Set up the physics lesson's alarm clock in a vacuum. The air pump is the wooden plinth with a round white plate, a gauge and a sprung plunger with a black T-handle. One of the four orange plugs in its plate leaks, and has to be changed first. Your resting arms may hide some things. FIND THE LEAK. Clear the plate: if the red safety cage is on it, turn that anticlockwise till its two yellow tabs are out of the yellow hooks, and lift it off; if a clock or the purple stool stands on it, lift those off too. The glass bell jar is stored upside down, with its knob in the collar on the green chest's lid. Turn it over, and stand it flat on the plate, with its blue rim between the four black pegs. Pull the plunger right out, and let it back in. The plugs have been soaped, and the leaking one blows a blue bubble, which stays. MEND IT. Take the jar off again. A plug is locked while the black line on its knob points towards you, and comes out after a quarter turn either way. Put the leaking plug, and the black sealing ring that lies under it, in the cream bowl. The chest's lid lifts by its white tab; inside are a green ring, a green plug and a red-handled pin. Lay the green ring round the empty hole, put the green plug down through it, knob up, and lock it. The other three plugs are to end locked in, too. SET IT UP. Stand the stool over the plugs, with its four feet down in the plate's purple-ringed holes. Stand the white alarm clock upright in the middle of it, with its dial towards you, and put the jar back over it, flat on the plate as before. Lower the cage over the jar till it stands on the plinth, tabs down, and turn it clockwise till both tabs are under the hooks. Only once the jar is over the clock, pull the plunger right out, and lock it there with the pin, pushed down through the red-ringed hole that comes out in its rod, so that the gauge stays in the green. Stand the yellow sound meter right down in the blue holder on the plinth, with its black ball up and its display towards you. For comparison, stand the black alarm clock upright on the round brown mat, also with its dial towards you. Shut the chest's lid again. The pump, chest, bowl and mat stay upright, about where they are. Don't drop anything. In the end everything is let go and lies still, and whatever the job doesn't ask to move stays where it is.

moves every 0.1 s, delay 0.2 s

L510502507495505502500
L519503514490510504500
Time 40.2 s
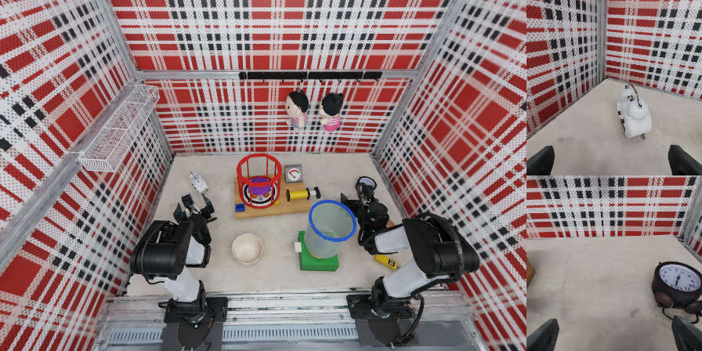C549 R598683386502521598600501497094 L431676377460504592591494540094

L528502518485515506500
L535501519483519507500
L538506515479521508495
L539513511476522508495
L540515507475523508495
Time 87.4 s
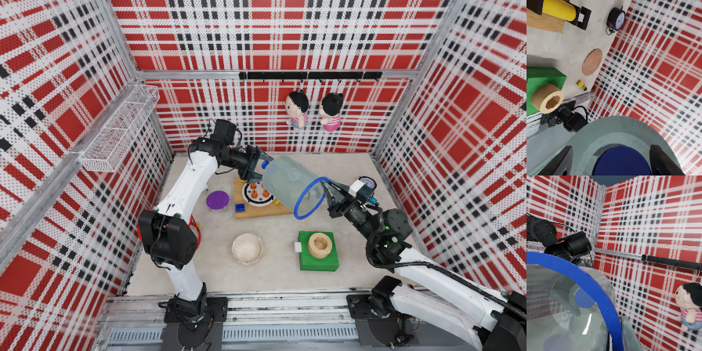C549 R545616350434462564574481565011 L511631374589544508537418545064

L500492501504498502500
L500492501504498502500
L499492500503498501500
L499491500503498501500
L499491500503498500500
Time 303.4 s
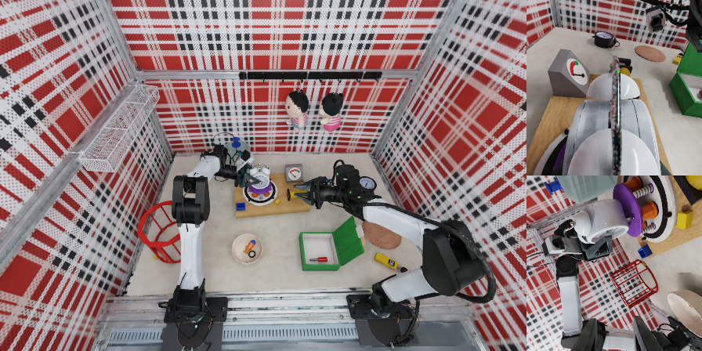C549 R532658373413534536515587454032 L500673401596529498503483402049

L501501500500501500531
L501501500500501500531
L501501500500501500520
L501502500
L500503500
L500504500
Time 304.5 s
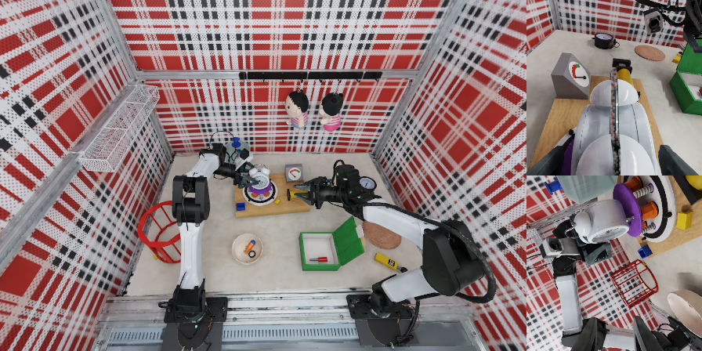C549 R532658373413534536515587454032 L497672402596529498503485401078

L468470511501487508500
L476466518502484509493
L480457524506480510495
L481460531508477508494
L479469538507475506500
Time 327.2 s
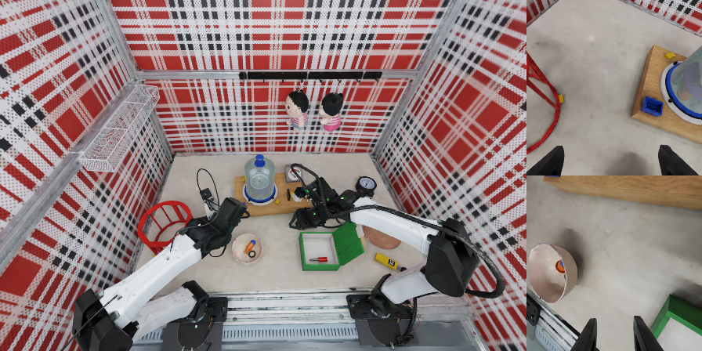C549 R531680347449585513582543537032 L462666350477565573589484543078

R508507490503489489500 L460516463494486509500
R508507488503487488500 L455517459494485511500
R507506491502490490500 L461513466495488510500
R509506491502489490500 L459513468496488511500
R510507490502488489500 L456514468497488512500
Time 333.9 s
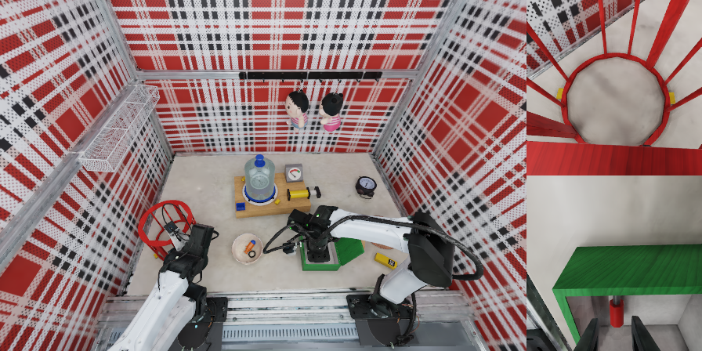C549 R551696325512599500502499600029 L429686334447564555571500570051

L498483498
L497493497
L498495497
L498494499
L498493499
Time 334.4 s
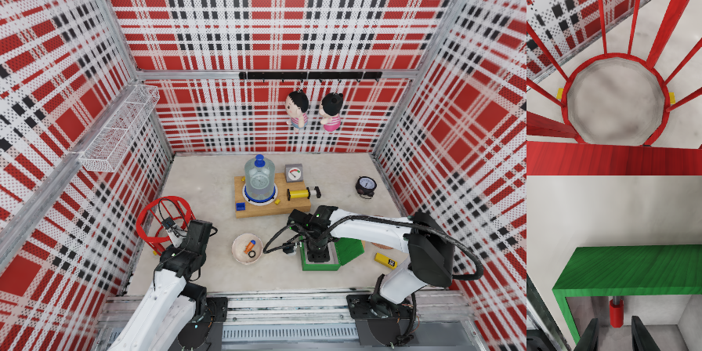C549 R551696325512599500502499600029 L430680334448565555572498570051

L498492500
L498493501
L498495500
L498498500
L498498500
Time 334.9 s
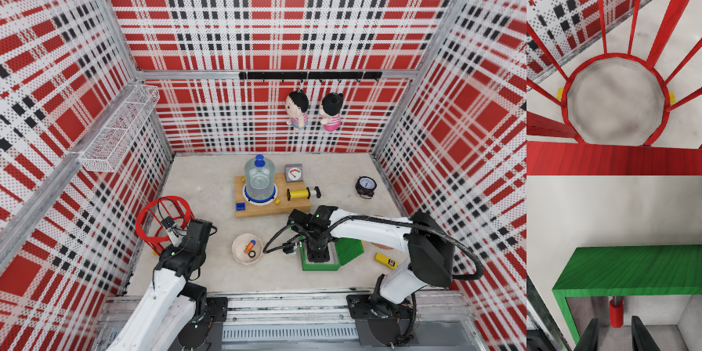C549 R551696325512599500502499600029 L430679334448565555571498570051

L498498500
L498498500
hold
hold
hold
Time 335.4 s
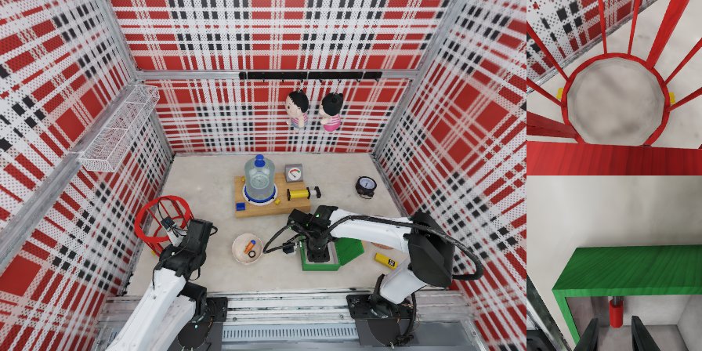C549 R550696325512599500502499600029 L429679334446564555571499571051

hold
L502487503500502500490
L505473506500504500490
L512455512499508499490
L516448515497511499490
L523447518495515499490
L527451518493517498490
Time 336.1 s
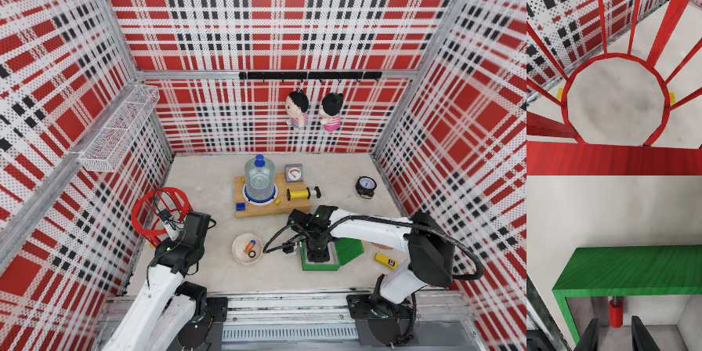C549 R550696325512599500502499600029 L431664338448562559573496568051

L531455519492520498490
L534458520491521498490
L538460522492523498490
L541461524492524498490
L544464526493525498490
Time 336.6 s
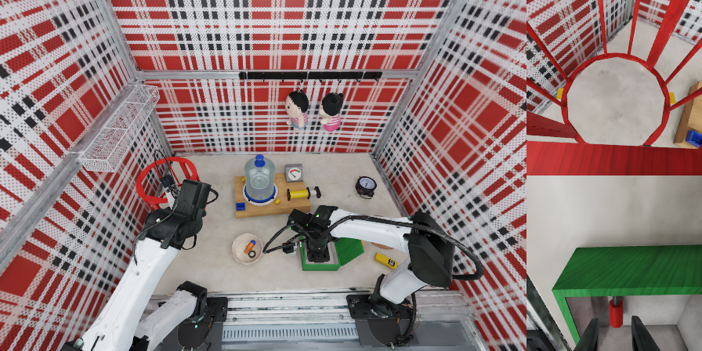C549 R550696325512599500502499600028 L441639349461563567585497553051

L547464527494526498490
L551467528495527498490
L554470530495528499490
L552479527496527499490
L549485524496525499490
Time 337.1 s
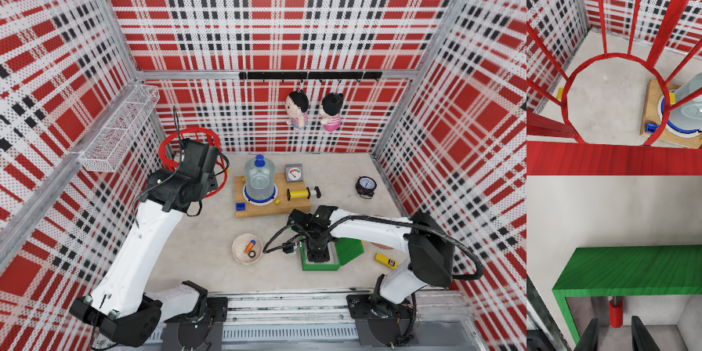C549 R550696325512599500502499600028 L457620362480565573596498528051

L546490520497523499490
L535494513497518499490
L537496514498518499490
L541496516499519499490
L548493521500522498490
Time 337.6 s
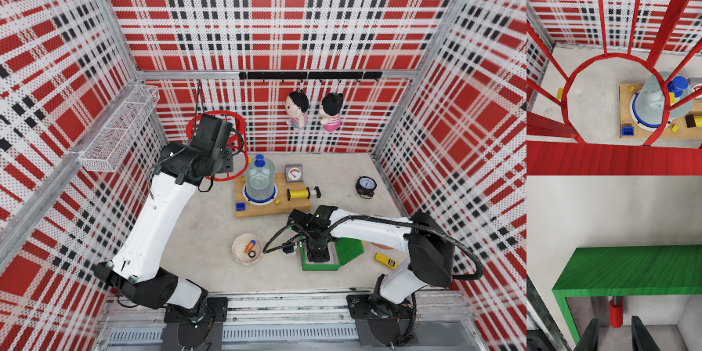C549 R550696325512599500502499600028 L469614370494566575600500507051

L539497517500518497490
L539500516500517497490
L539500515501517497490
L541498517502517497490
L539498517503516496490
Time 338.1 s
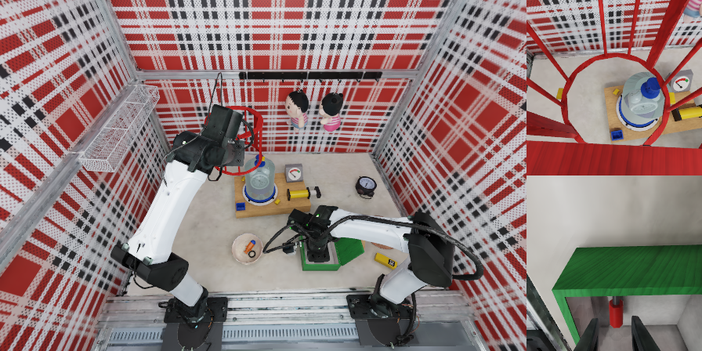C549 R550696325512599500502499600028 L479613376504566575600502492051

L534498514503514496490
L529500511503512495490
L526501509503510495490
L524503509502509495490
L523507508501509496490
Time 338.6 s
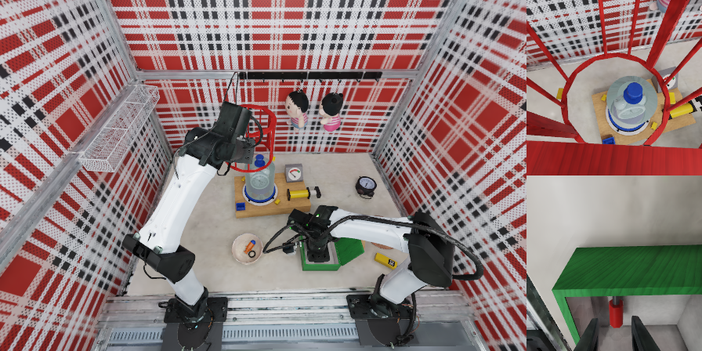C549 R550696325512599500502499600028 L487613380512566574598503481051

L522508507501509496490
L522510507500509496490
L522508506501508496490
L520503505501507495490
L519501504502507495490
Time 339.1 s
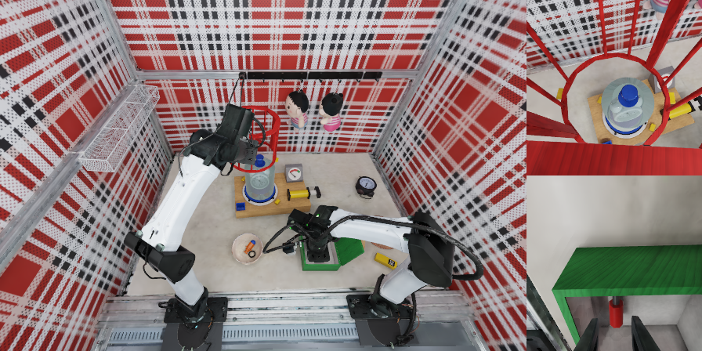C549 R550696325512599500502499600028 L489616382514566574597504478051

L516500504501506495490
L516501503501506495490
L515501503501506495490
L515501503501506495490
L513500502501505496490
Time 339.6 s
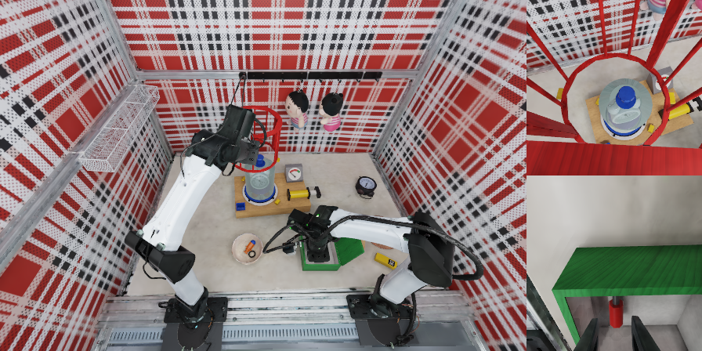C549 R550696325512599500502499600028 L491617383516566574597503476051

L509498500501504497490
L506498500501502498490
L502499499
hold
L498499499
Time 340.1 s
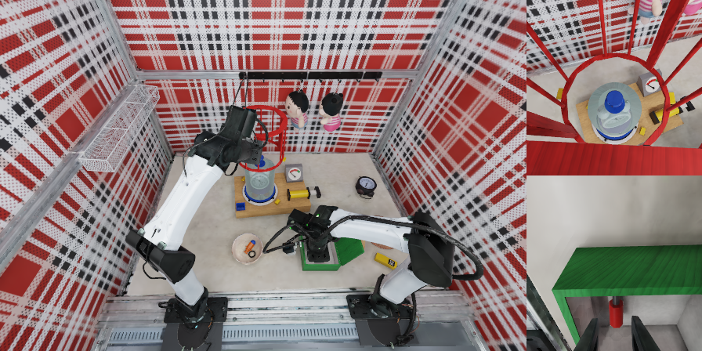C549 R550696325512599500502499600028 L494617383522564573596500472051

L498499499
L498499499
L498499499
L498499499
L498499499
L498499499
L498499499
L498508499
L498516500
L499528501
L501532504
L502535507503499498490
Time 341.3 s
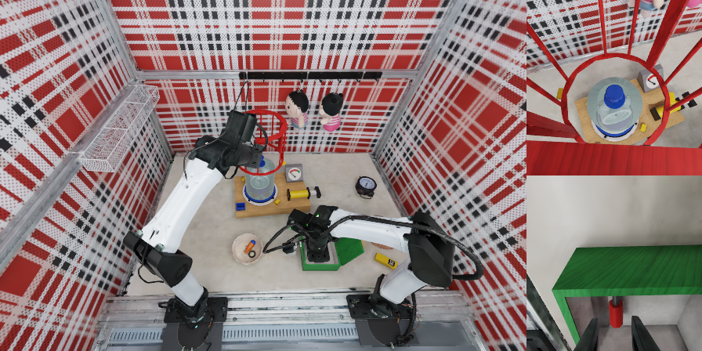C549 R550696325512599500502499600028 L494622382521566572596500471051

L502533509505499498490
L503523510506499497490
L503522510506499497490
L503523510507499496490
L502522509506499497490
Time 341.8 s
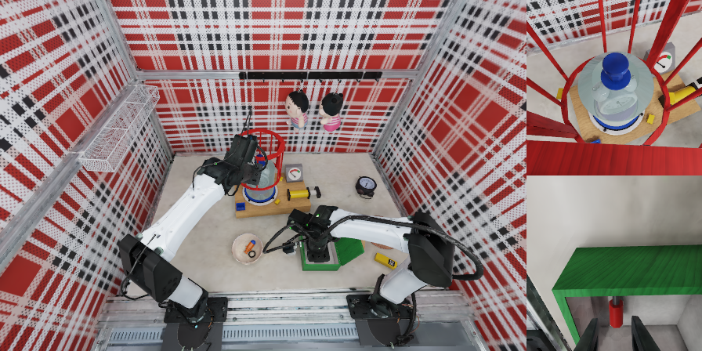C549 R550696325512599500502499600028 L493640381520569570596501471051

L501526508505499497490
L502526510505499497490
L502523509505499497490
L503523508505499498490
L503520509505499497490
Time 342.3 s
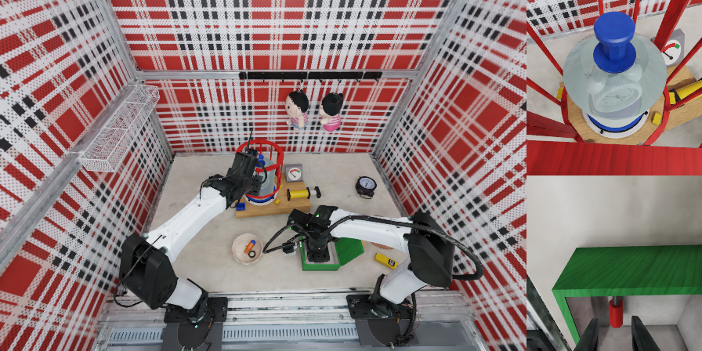C549 R550696325512599500502499600028 L494655381520568571596501471051

L502519509505499498490
L501516508504499498490
L501507508504499498490
L501506508503499498490
L501507507503499499490
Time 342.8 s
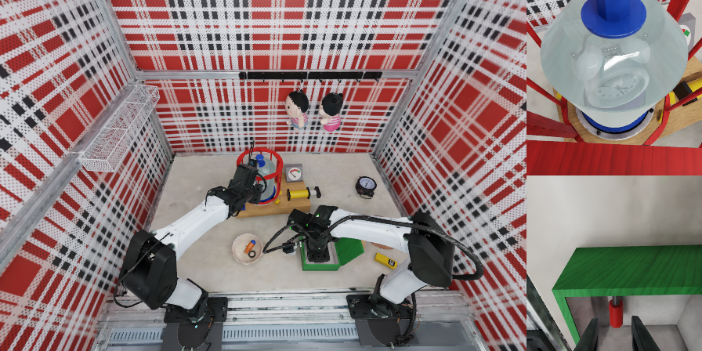C549 R550696325512599500502499600028 L494665381521566572596500471051

L501511506
L500513505
L499513505
L499513505
L499514505
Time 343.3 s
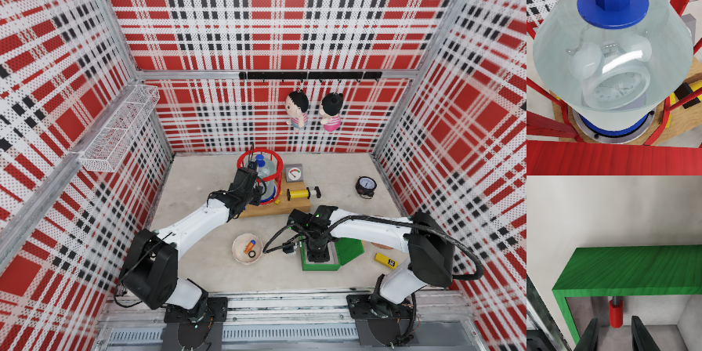C549 R550696325512599500502499600028 L494667382522564574596500471051

L500512505
L500510505
L500509505
L499509505
L499510504
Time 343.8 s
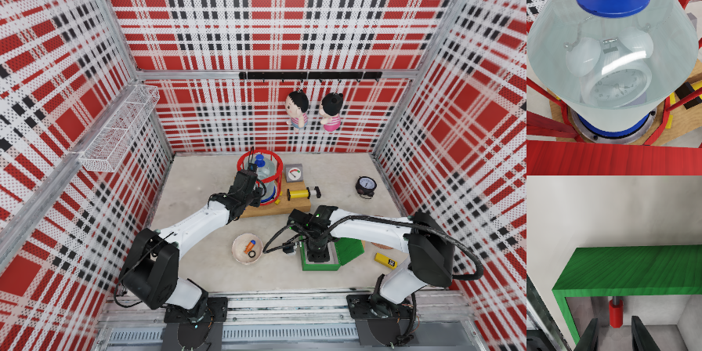C549 R550696325512599500502499600028 L494669382523563574596499471051

L499510504
L499509503
L498505502
L498501502
L498500501
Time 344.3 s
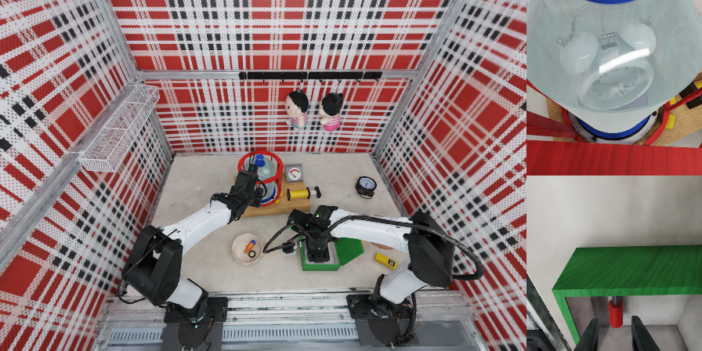C549 R550696325512599500502499600028 L495671383522564574596500471051

hold
hold
hold
hold
hold
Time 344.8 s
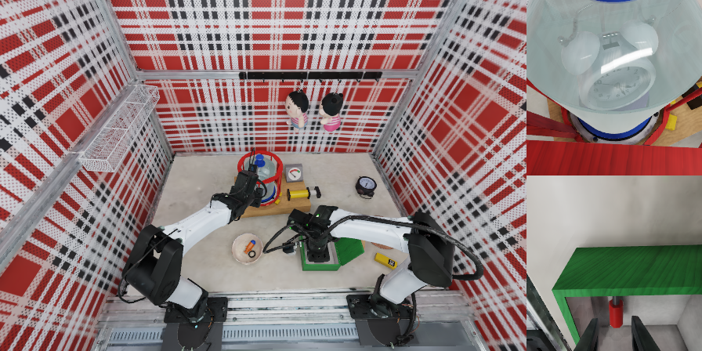C549 R550696325512599500502499600028 L494671383522564574596500472051

hold
L500503500
L499505500
L499507500
L500507500
L501506501
L500506501500501500490
L498505501499505500490
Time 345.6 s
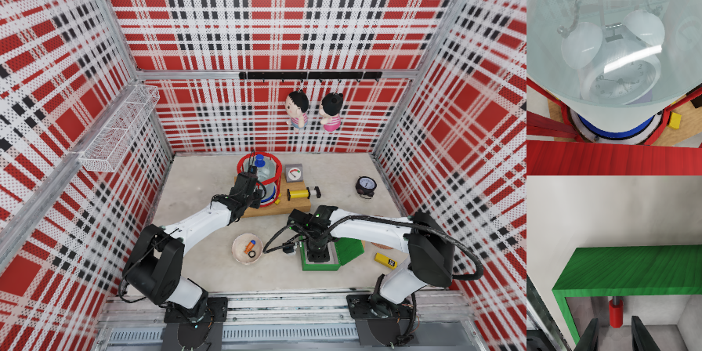C549 R550696325512599500502499600028 L494673383521564574596500472051

L495504502499509500490
L495503502499510500490
L496503500499508501490
L498502499500505500490
L499503499
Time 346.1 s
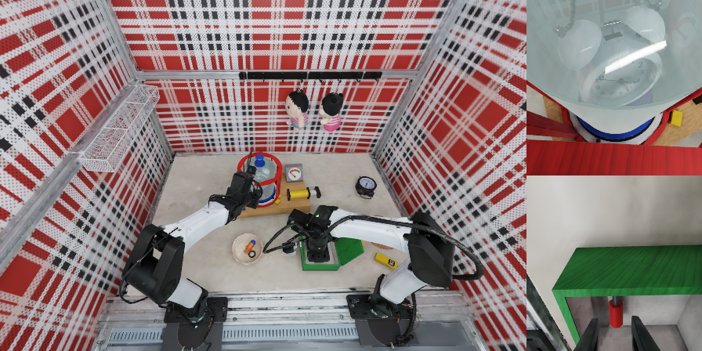C549 R550696325512599500502499600028 L493674384526564572594500466051

L499502499
L499502499
L499502499
L499502499
L500502499
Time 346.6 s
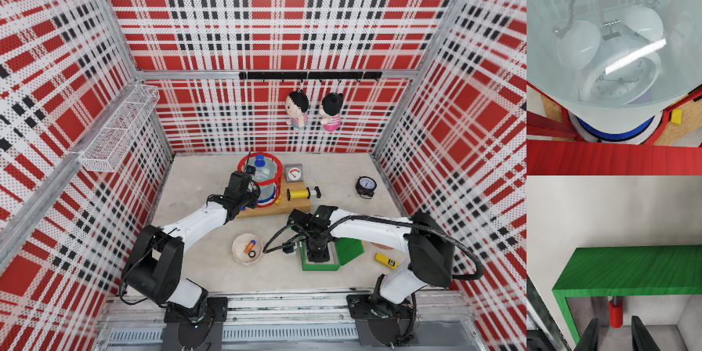C549 R550696325512599500502499600028 L493674384528563572593500463051

L500502499
L500502499
L500502499
L500502499
L500502499
L496502501499505501490
L493502502499511501490
L492502503499515501490
L492502503499515501490
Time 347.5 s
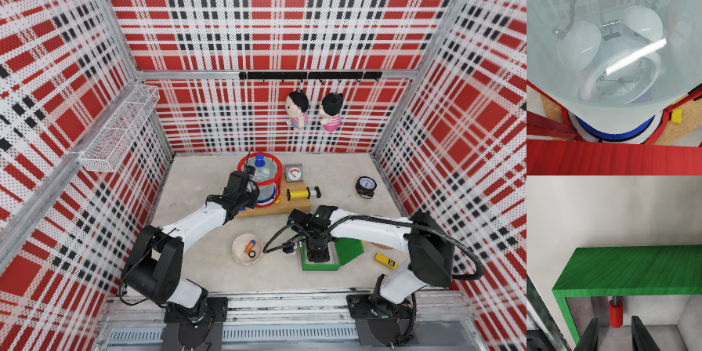C549 R550696325512599500502499600028 L492674384531563571592500461051

L494502503499514501490
L495502503499514502490
L495502504499514502490
L496502504498513502490
L498502502498509502490
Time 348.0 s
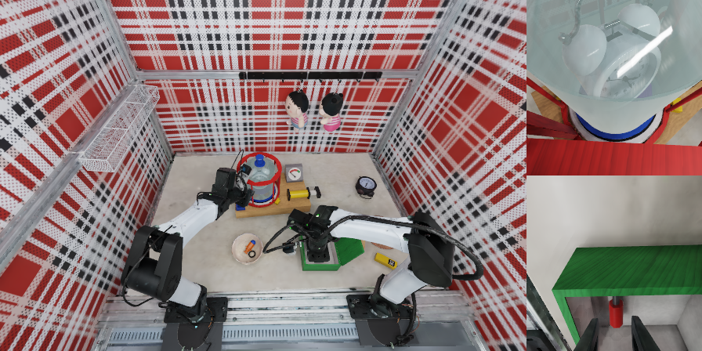C549 R550696325512599500502499600028 L488674386544562565583499445051

L499502501498505502490
L501502500498503502490
L500502500498502503490
L500502500498502503490
L500502500498502503490
L500502500498502503490
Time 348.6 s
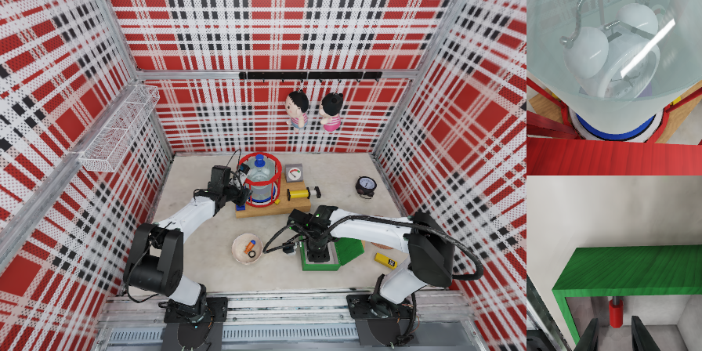C549 R550696325512599500502499600028 L487674386548562562579499439051

L500502499499502502490
L500503499
L500503499
L500503499
L500503499
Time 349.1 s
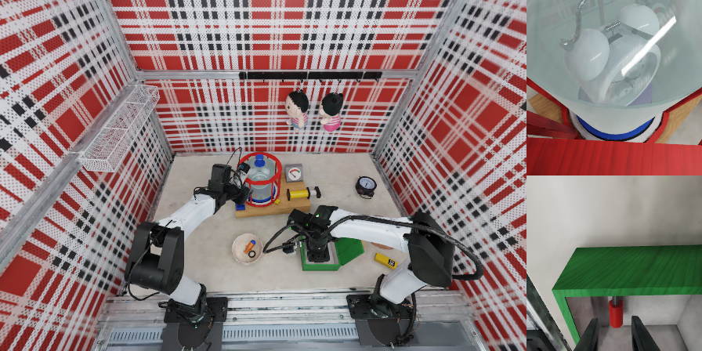C549 R550696325512599500502499600028 L487674387548563561579499439051

L500503499
R502506500 L500503499500502502529
R503512501 L500503499500502502529
R503516500 L501500499499500500519
R504519499499501499500 L504492499500498496500
R504518499 L500484495501497495500
R503517500 L495478490501497495500
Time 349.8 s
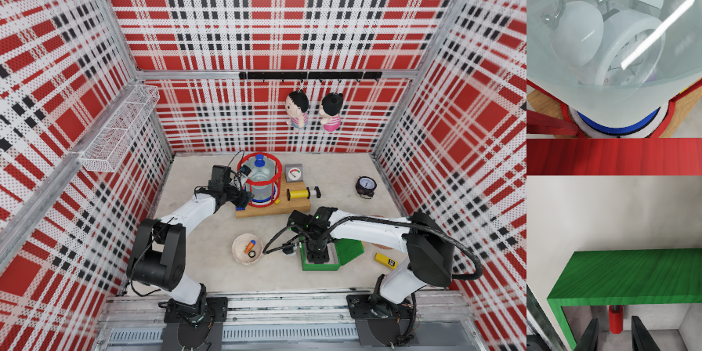C549 R550698325511599501502499600028 L486677386547567558576503436078

R503517500 L486471483501497496500
R503517500 L477468477500498496500
R503514499 L481476479499499497500
R503511499 L481483479498500498500
R503508499 L484489481497501498500
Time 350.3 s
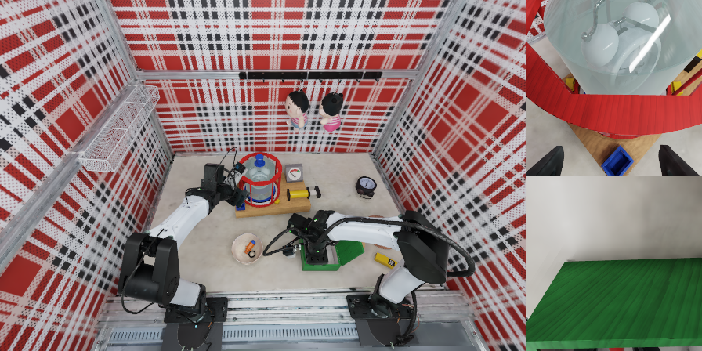C549 R551703325512599500503499600028 L481669383546564562579503438078

R503508498 L482488482498501498500
R504507498 L485486485499502497500
R504507498 L493487487500502497500
R504506497 L496488489500502497500
R505506497 L498487490501502497500
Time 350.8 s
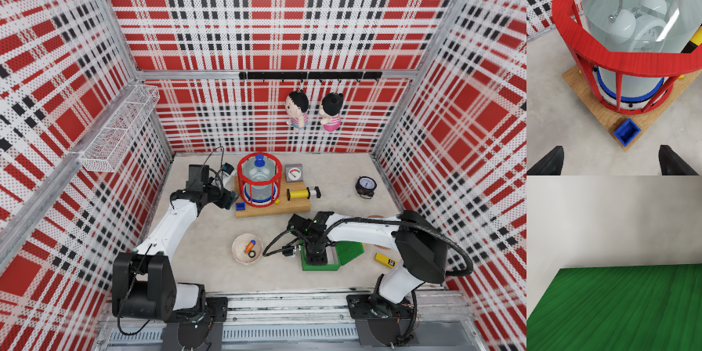C549 R551705326511599501503499600028 L472666378545566561579502439079

R505506497 L497486491501501497500
R505505497 L497485492502501497500
R504504498 L497485492502501497500
R502502499 L497485492502501497500
L498485493502501497500
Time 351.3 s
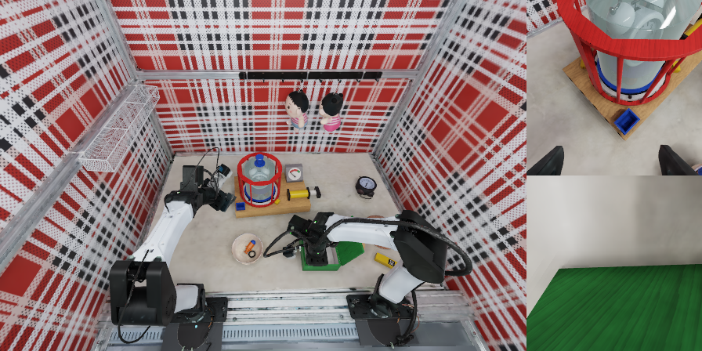C549 R551706325512599500503499600028 L469665375545566560579501439079

L501486495502501497500
L502488497502501497500
L503489497501501497500
L503489498501500497500
L503489498502500497500
